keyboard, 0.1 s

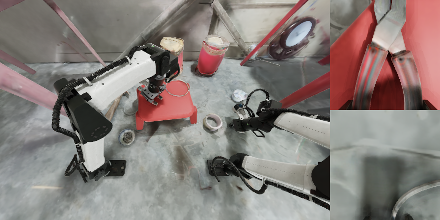R 418 550 181, -3 97 25, 99 0 12, 32. L -72 409 301, -25 95 18, 62 2 79, 64. Camera 564, -1 88 47, 100 1 0

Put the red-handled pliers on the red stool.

L> r2 x41
